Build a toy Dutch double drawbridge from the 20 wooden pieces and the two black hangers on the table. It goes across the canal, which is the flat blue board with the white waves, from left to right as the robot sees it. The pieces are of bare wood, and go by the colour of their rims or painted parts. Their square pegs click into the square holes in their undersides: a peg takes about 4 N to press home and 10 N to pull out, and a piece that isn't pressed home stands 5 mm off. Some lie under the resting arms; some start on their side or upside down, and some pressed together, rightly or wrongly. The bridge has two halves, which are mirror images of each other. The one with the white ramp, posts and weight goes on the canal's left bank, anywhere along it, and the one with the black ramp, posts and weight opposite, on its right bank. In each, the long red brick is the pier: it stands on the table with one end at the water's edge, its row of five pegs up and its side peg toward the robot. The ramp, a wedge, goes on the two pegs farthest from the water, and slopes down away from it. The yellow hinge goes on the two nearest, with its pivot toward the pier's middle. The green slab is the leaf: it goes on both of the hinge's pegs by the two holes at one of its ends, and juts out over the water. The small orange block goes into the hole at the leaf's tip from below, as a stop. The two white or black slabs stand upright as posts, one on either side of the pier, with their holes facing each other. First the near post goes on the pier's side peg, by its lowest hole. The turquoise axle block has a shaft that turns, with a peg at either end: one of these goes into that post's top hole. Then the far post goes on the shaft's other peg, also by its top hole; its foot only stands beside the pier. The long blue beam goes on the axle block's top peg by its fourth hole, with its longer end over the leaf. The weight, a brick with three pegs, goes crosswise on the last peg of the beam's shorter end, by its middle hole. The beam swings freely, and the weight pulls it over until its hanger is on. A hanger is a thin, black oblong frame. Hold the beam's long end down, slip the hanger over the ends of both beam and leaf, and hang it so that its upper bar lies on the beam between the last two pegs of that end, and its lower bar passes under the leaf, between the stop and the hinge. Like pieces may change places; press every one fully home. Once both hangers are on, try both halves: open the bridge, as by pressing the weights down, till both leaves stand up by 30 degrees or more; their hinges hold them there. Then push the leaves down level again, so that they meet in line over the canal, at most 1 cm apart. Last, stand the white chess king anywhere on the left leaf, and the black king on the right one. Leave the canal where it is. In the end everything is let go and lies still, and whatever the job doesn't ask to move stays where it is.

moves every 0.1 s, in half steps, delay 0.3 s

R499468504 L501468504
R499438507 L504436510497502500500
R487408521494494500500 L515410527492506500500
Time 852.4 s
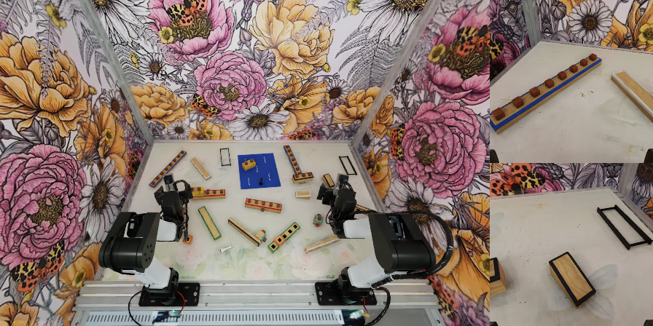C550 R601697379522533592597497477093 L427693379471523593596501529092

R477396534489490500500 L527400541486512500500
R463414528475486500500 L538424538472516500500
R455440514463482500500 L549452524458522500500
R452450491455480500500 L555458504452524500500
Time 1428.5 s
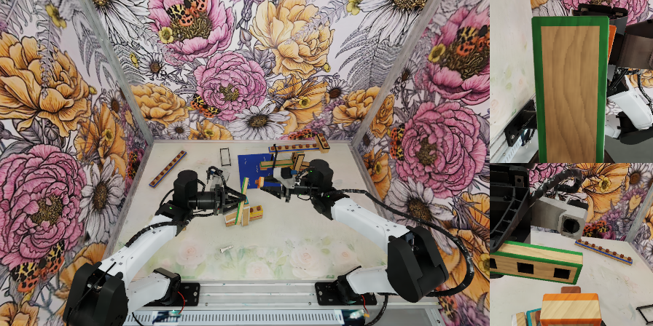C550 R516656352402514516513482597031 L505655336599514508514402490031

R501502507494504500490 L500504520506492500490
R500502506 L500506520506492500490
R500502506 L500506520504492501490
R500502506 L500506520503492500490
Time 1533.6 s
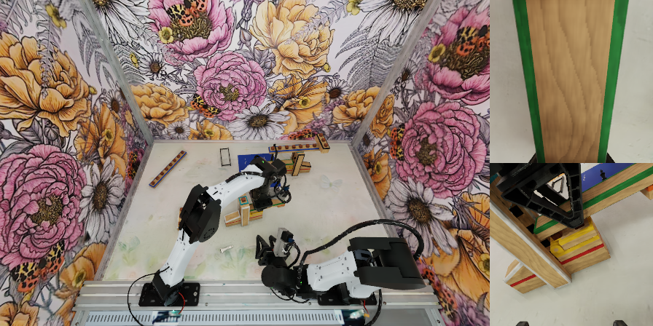C550 R522699324469527591587548515054 L518700355499600501526501403031

L500506500
L499506499
L500504500
L499502501
L499502501
hold
L500500500
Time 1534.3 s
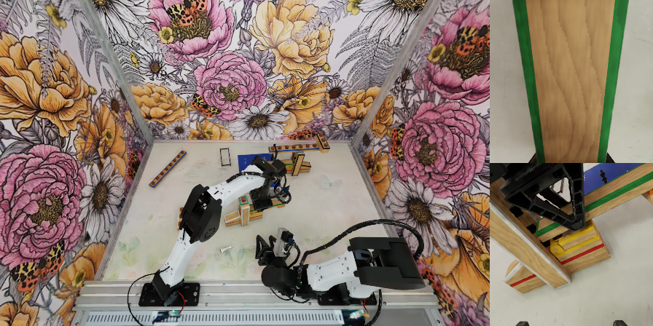C550 R522699324469527591587548515054 L518701355499600500525500403031

L500502500
hold
hold
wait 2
L500504500
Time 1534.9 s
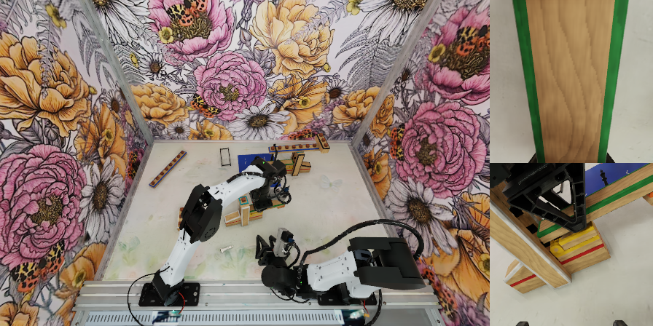C550 R522699324469527591587548515054 L518701355499600500525500403031

L500508500501500499490
L499526496500500500490
L496542493496500501490
L493554490493500504490
L492568486487500510490
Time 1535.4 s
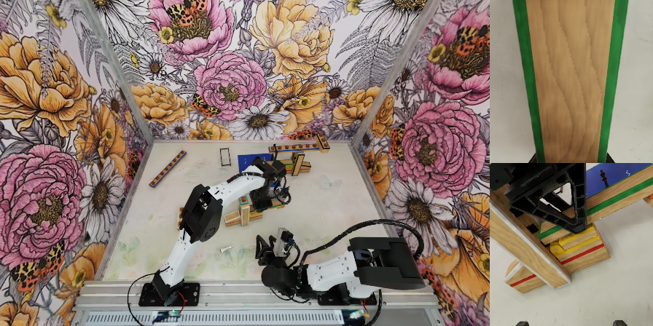C550 R522699324469527591587548515054 L518702355499600500525500403031

L490576482480500511490
L487582479473500510490
L487580479479500507490
L489580475487500504490
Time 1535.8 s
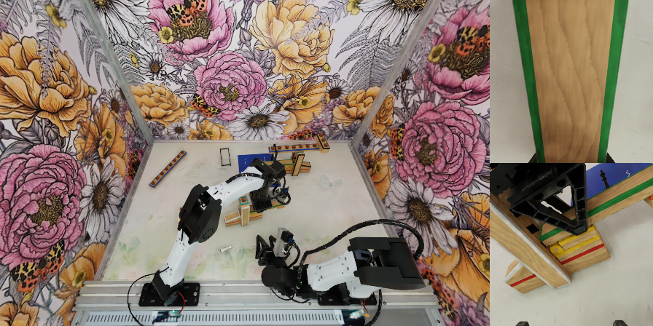C550 R522699324469527591587548515054 L518702355500600501525501403031

L489580475493502513490
L490578479494500520490
L489582483486500528490
L486582483479500530490
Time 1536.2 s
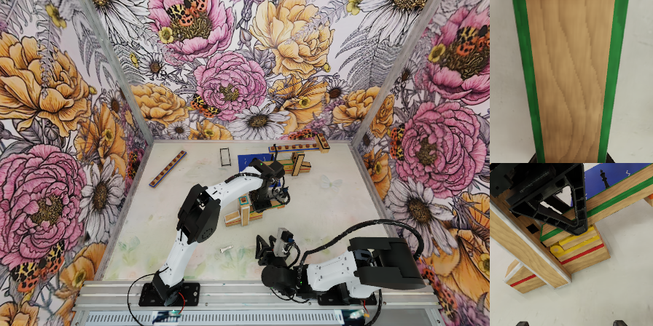C550 R522699324469527591587548515054 L518702355504600502525501403031

L483580480479500524490
L482580479483500514490
L484558484489500508490
L490534490494500506490
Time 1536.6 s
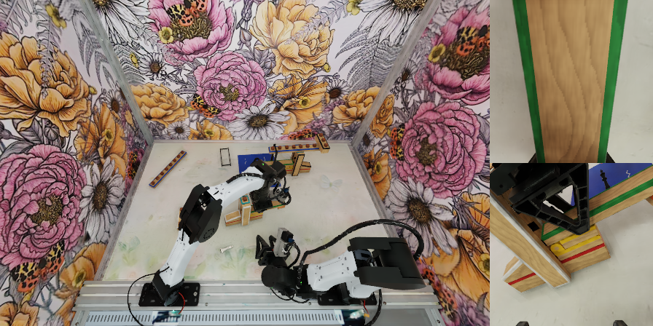C550 R522699324469527591587548515054 L519702355499600500525500403031

L496516496497500503490
L497498497500500500490
hold
hold
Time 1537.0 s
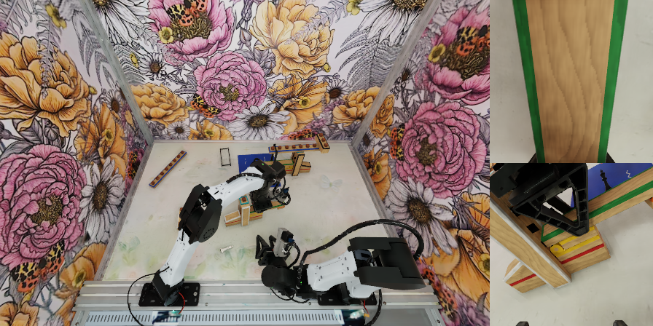C550 R522699324469527591587548515054 L519702355500600501525501403031

hold
hold
L499500499500500500525
L499500499500500500525
L499500499500500500522
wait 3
R506492520494502489500 L500466503
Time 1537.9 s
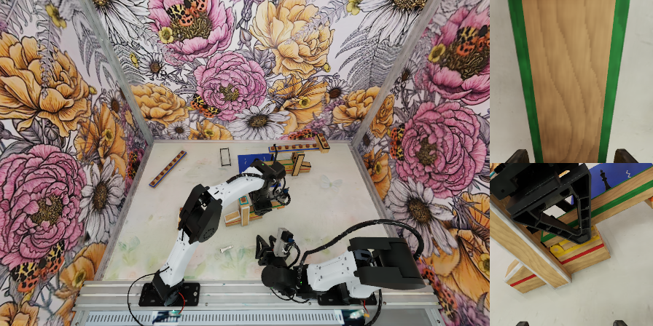C550 R522699324469527591587548515054 L518703355500600501525501403054

R513482538489506477500 L500434506501498499500
R525466554480508469500 L494410525510492496500
R538454561473508465500 L483406540517486494500
R563458550466504457500 L462414558525476494500
R583468538461502452500 L446408579535466493500
R606470519455502452500 L425388597545454489500
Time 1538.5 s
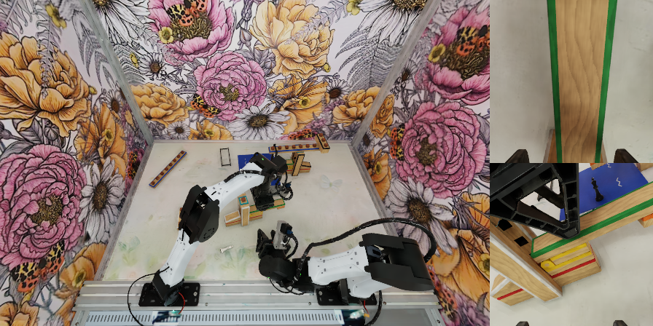C550 R524694332477535591591540507054 L521693358504600505526504403054

R620468505452504455500 L415366607554448483500
R636464481449504460500 L388374594552438485500
R647464464446506463500 L363396575542432489500
R640470445449504469500 L343436541528426494500
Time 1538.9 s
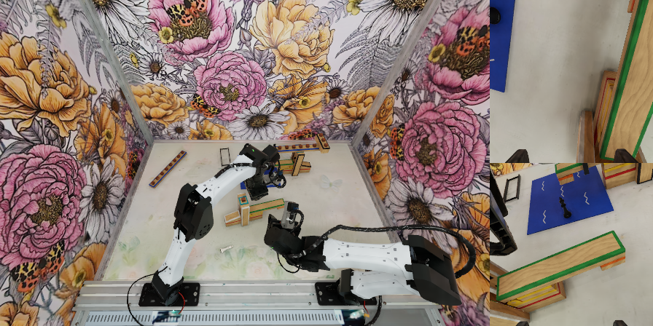C550 R538685339491553585597523497054 L510684369504598518542515411054

R630476435451504473500 L339460519517426497500
R586492445463500480500 L340480490510426499500
R550502462476498487500 L346488473504428499500
R520506477484498493500 L352498450501430499500
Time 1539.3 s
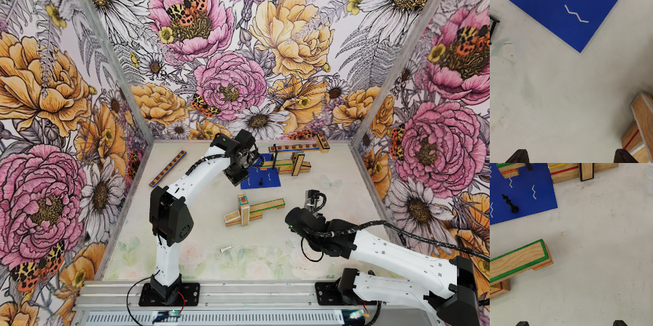C550 R558677336503569572599508488054 L487676376497596529570523432054

R509500489492500500500 L357504439500430500500
R503496494 L367518423496430499500
R501492499 L377526416494432497500
R501490499 L394542408492434491500
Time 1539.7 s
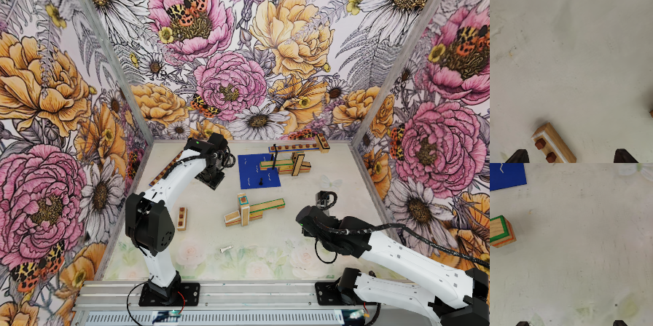C550 R564678331508576565599500488054 L462679368487597520589521459054

R500490500 L413556404490436484500
R500490500 L446568418492448475500
R500490500 L473574433493456467500
R500490500 L496572465500472472500
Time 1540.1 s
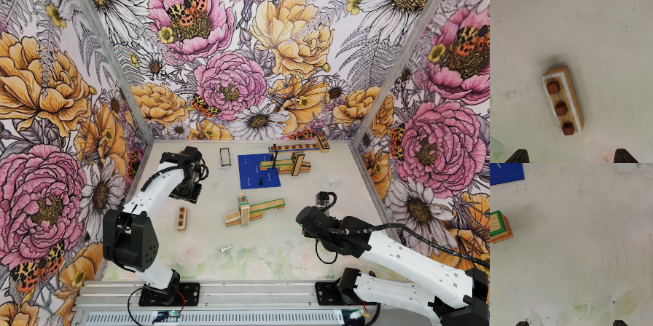C550 R564679331508576564599499488054 L442688351484599506598517489054

R500490500 L507568487506482477500
R500488500 L510538507511490486500
R499490501 L507512518513492493500
R500494500 L503494523513494496500
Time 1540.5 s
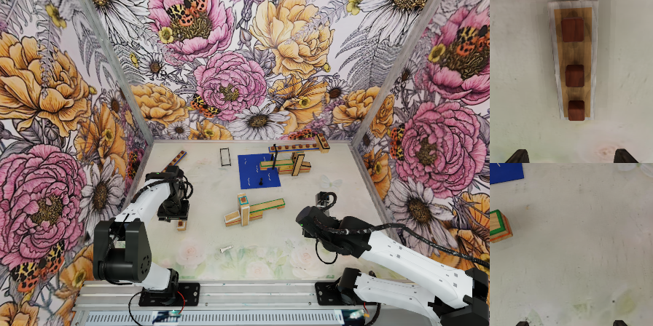C550 R564679331508576564599499489054 L438703339496600495600504506054

L500490517510494499500
L499490510506494500500
L499490507506494500500
L497490506504494499500
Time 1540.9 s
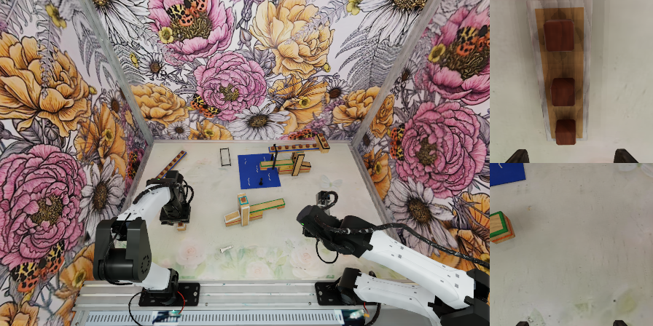C550 R564678331507577564599500488054 L439705341499600498600501507054

L497490506504494499500
L499490504503494500500
L499490504504496501500
L499490504504496501500
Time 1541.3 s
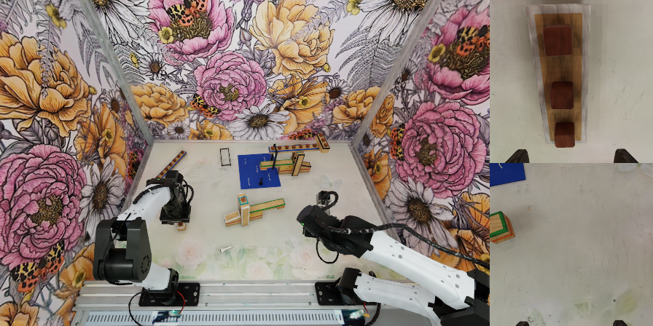C550 R564678331507576564599501488054 L439705341500600499600501507054

L499490504
L497490506504496501500
L497490506504496501500
L499490504
L499490504
L497490506
L497490506
L497490506
L499490504
L499490504
L499490504
L497490506
L497490506
L497492506
L494512506501498499500
L493530507499498499500
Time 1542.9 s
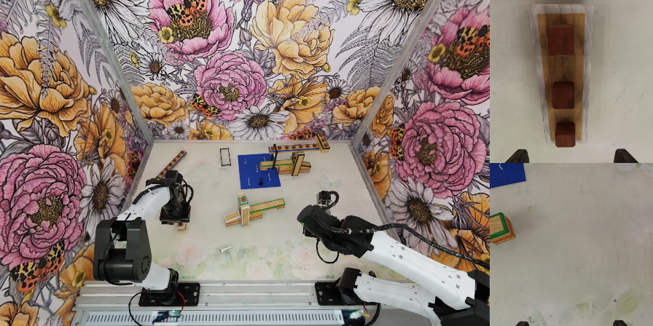C550 R564677331507576564599501488054 L439705341500600499600501508054

L491542506
L496538501
L499534501
L499530504
L500530503
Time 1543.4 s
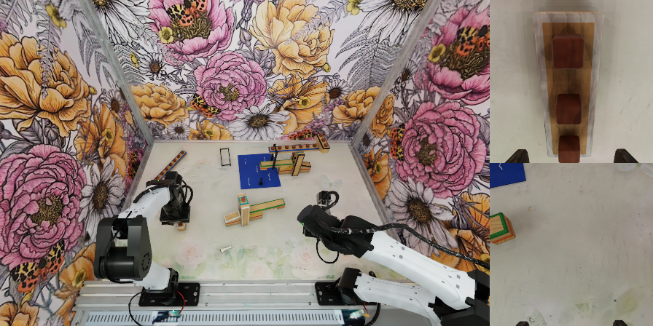C550 R564677331507576564599501488054 L438709341500600498600501510054

L500530500
L500524500
L500522500
L499524499
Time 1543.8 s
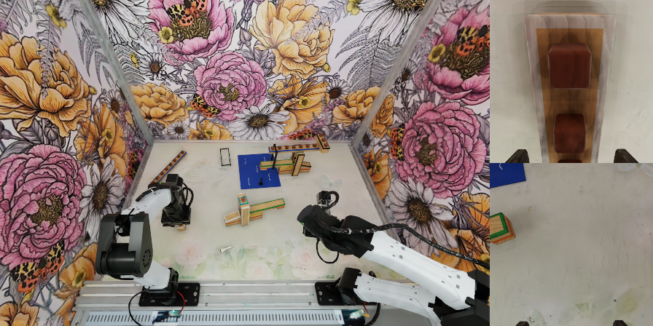C550 R564677331507576564599501488054 L438712342500600499600500510054

L500526497
L500524497
L499518499
L499512499
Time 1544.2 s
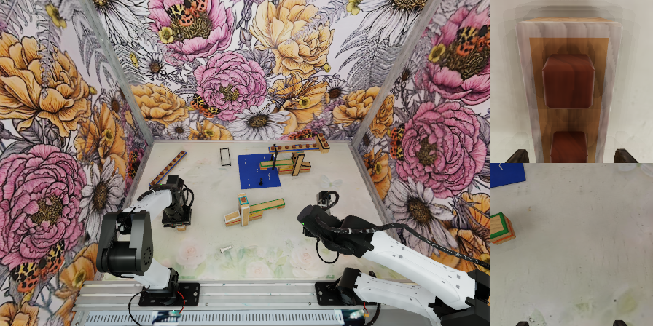C550 R564677331507576564599501488054 L438715342500600500600500510054

L500510497
L500510494
L500510494
L499510493494500497500
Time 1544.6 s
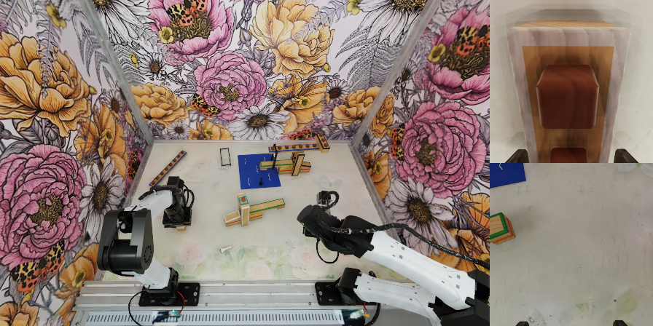C550 R564677331507576564599501488054 L438716343500600500600500510054

L499510493
L499510493
L500508494
L500508494
L500506494
L499504496
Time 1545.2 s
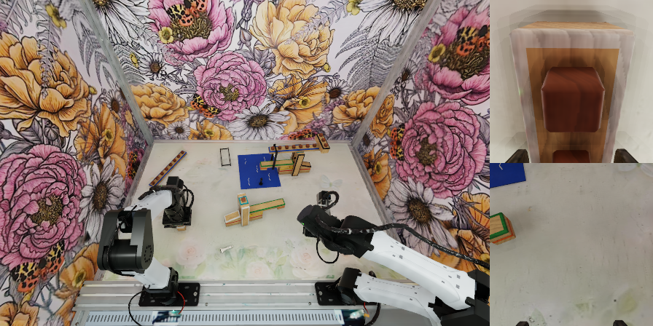C550 R564677331507576564599501488054 L438716342500600500599500510054

L499504496
L499504496
L501504496
L501504496
L501504496
L500504497
L500504497
L500504497
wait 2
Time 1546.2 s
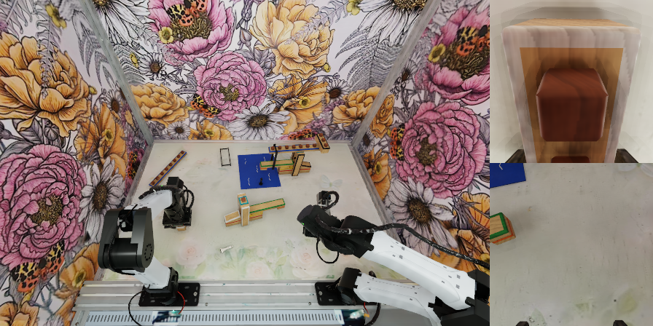C550 R564677331507576564599501488054 L438717342501600498599499510054

L500502497499502501460
L500502497499502501460
L500500497499502501464
L500502497499500501470
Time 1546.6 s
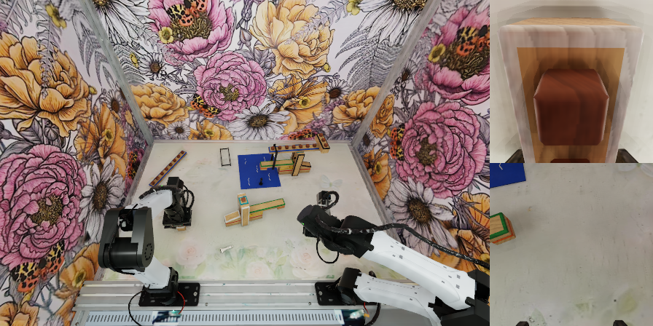C550 R564677331507576564599501488054 L438717342501600498599499510036

L500500497499500501470
L500502497499500501470
hold
hold
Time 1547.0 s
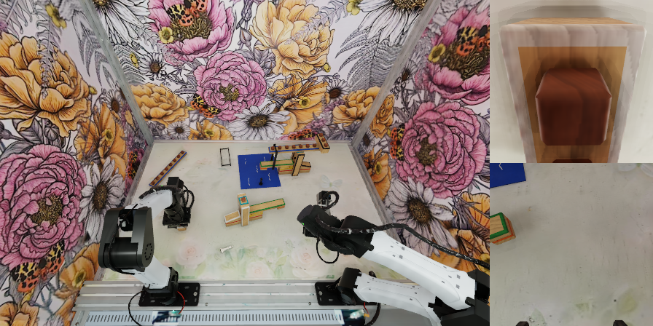C550 R564677331507576564599501488054 L438717342501600498599499510031

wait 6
L499484499
L497468500
L494444517500494500490
L489420537500486500490
L474410576504470501490
L462418595501456501490
L449438602497444500490
L443450599494440500490
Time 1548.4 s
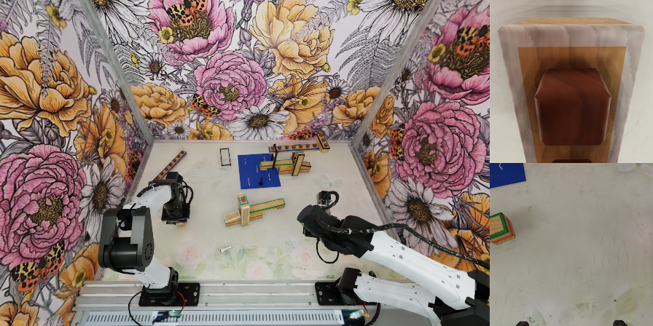C550 R564677331507576564599501488055 L437708348501600499599499514031

L436460595494436500490
L433466592496434501490
L428476583496434501490
L423484576496434501490
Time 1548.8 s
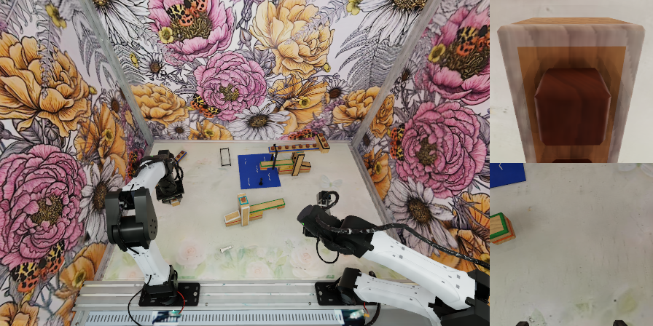C550 R564677331507576564599501488055 L428701368501600499591500541031

L416496566496432501490
L414504561496432501490
L421512545496436501490
L431516532496442501490
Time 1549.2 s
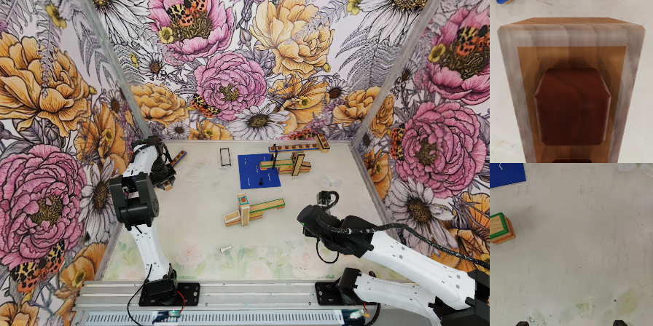C550 R564677331507576564599501488055 L415701384501600499574500568031

L455522511496458501490
L472526503497472500490
L487514499499484501490
L493506501501490501490
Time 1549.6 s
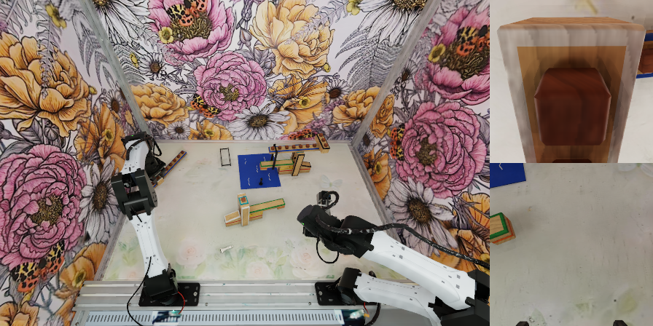C550 R564677331507576564599501488055 L403706392501600498551501586031

L494502503501492501490
L494498503501494501490
L494496503
L494496503
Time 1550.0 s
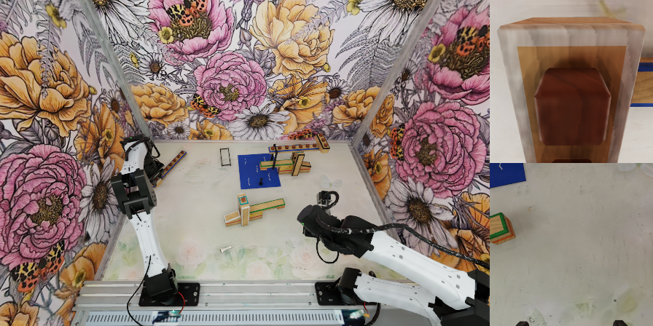C550 R564677331507576564599501488055 L402708391502600497547502588031

L494496503
L494496503
L494496503
L494496503
L494496503
L494496503
L494496503
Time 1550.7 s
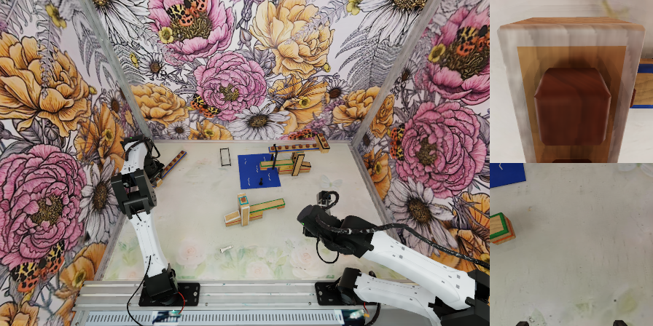C550 R564677331507576564599501488055 L402708391502600497546502589031

L496496504
L497496503
L499496504
hold
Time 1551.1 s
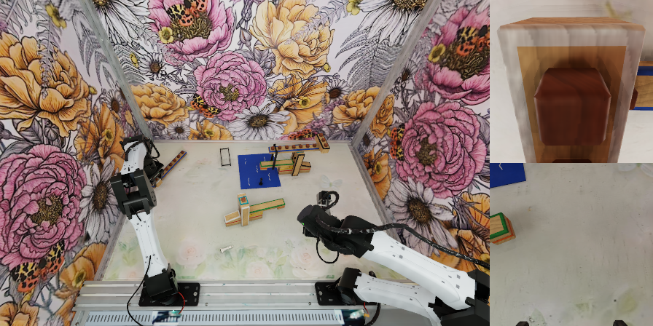C550 R564677331507576564599501488055 L402708391502600497545502589031

hold
hold
hold
hold
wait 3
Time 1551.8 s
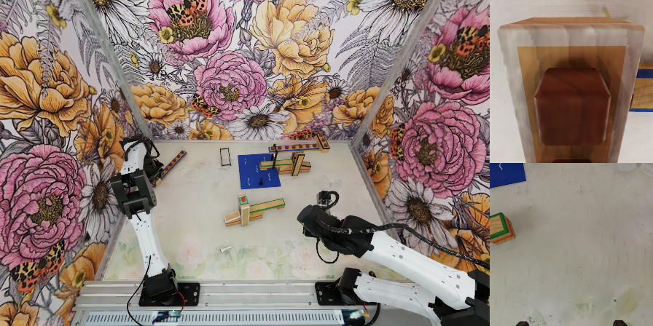C550 R564677331507576564599501488055 L401708391501600498544502590031

L501504496501502501490
L500508494
L501510493503502500490
L499500496507502501490
L500494497507502501490
L500482497507502501490
L500480497
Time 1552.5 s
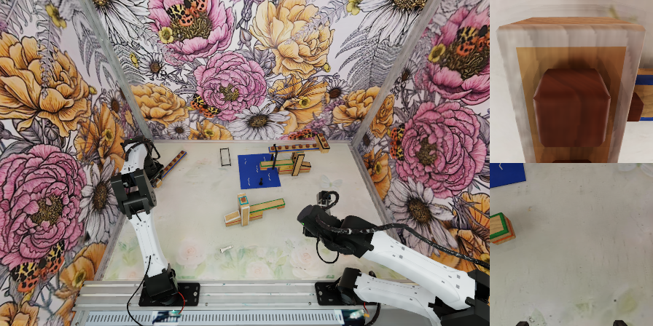C550 R564677331507576564599501488055 L401712391501600496545503589031

L500482497
L500482497
L500482497
L500482497
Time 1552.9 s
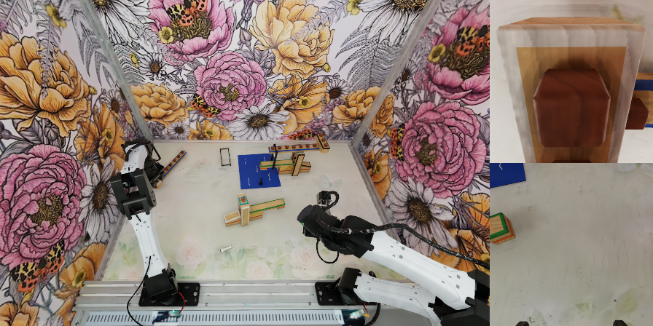C550 R564677331507576564599501488055 L401712391501600497545502590031

L500482497
L500482497
L500482500
L499484501
L499486501
L501490501
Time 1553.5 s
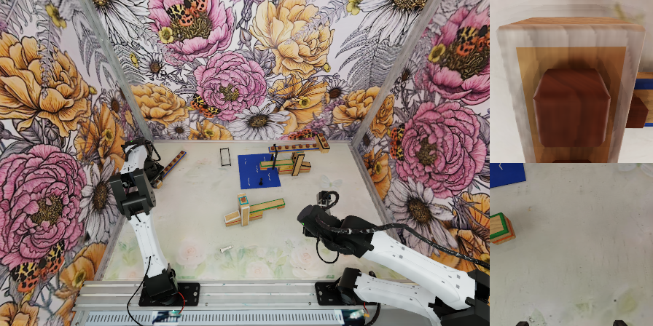C550 R564677331507576564599501488055 L401711390500600498545502590031

L501490501
L501490501
L501490501
L501490501
L501490501
L501492501
L501494501
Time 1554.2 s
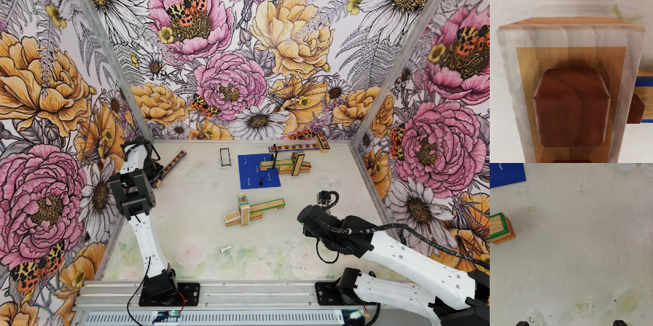C550 R564677331507576564599501488055 L401711390500600499545501589031

L501494501
L501494501
L501494501
L501494501
L501494501
L500496500
L500500500
hold
L500504500
L500506500499500499490
L500506500
L501506501
L501506501
L501506501
L501506501
L501506501
L501506501
L501506501
L501506501
L501504501
L501504501
L501504501
L501506499
L501506499
L501506499
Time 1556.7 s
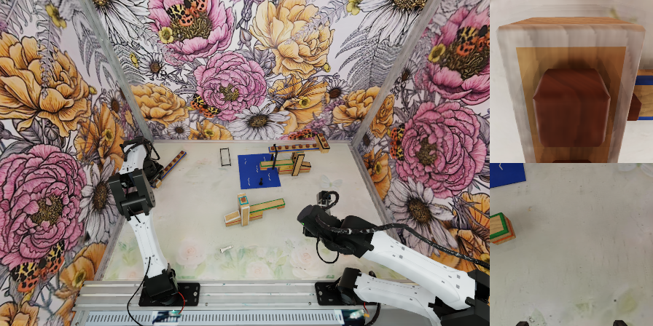C550 R564677331507576564599501488055 L401710390500600499545501589031

L501506499
L501506499
L501506499
L501506499
L501506499
L501506499
L501506499
L501506499
L501506499
L500506500
L501506499
L500504500
L500504500
L500506500
L500510500
L500512500
L500514500
L500514500
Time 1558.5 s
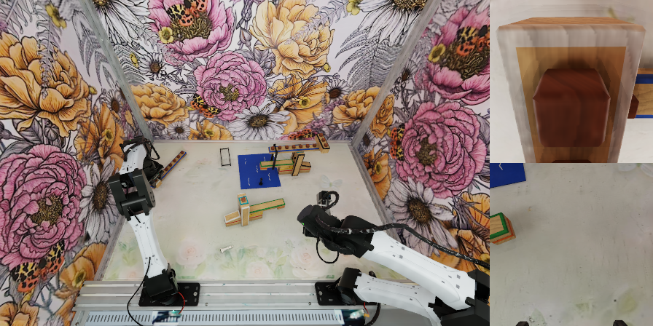C550 R564677331507576564599501488055 L401710391500600499545500589031

L500514500
L500514500
L500514500
L500512500
L500510500
L500506500
L500504500
L500504500
L500504500
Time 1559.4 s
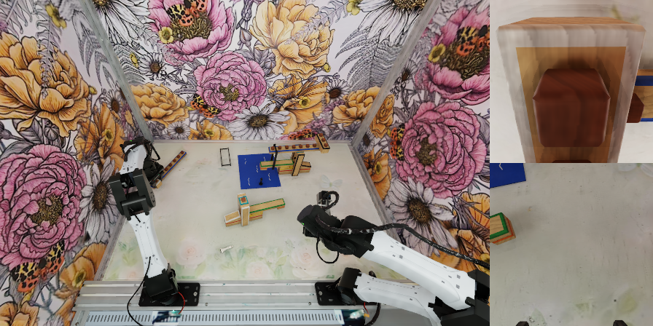C550 R564677331507576564599501488055 L401711390501600499545501589031

L500506500
L500504500
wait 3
L500506500
L499510499501500499490
L503522492499500496490
L507534487496498493490
L509538480492498491490
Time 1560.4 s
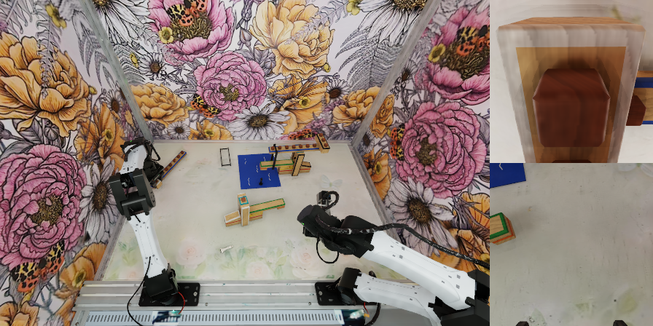C550 R564677331507576564599501488055 L401712390501600499545501589031

L511544475487498490490
L514552469484498490490
L517562463480498489490
L517560463480498489490
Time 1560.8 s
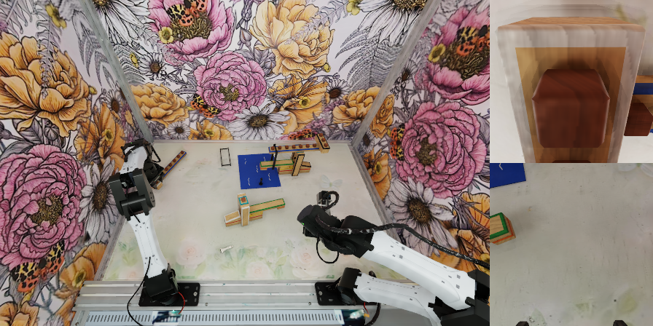C550 R564677331507576564599501488055 L401713390501600499545500589031

L517560463480498489490
L511542475486498491490
L506522486493498496490
L501510493497500497490
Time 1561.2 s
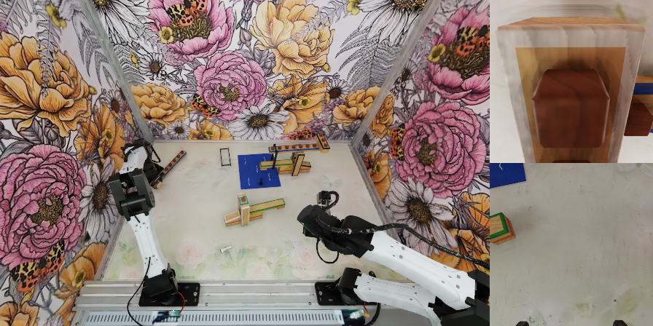C550 R564677331507576564599501488055 L401713390501600500545500589031

L499496499500500500490
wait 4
L499498499500498500525
L499498499500498500525
L499498499500500500522
hold
hold
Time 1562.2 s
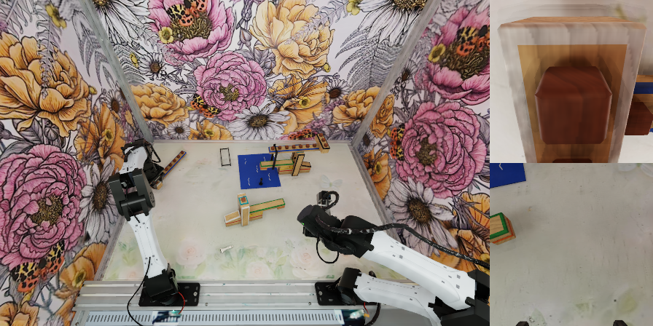C550 R564677331507576564599501488055 L401713390501600500545500589054

hold
L499472501
L499444504
L511422514503506503500
L527416518506512506500
L562438528507526513500
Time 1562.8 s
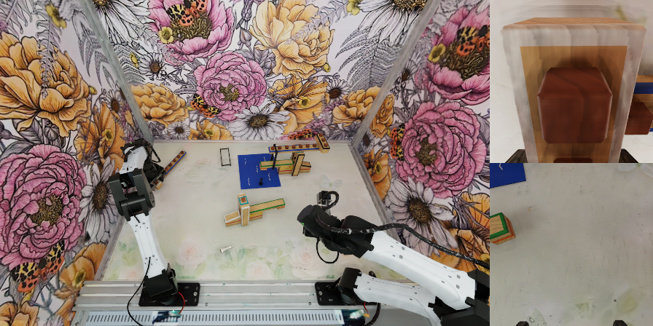C550 R564677331507576564599501488055 L401711391501600501545499589054

L590452543511540520500
L619458565521552530500
L628452581532556535500
L627450588542554537495
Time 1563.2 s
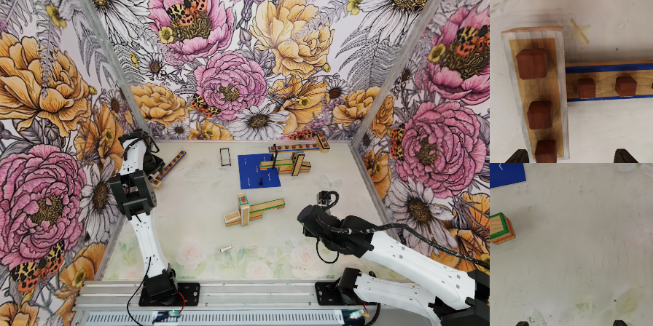C550 R564677331507576564599501488055 L406702396497600505553497585054

L623444595549552535495
L620446595554548534479
L621452597556544531482
L628458589556542528488
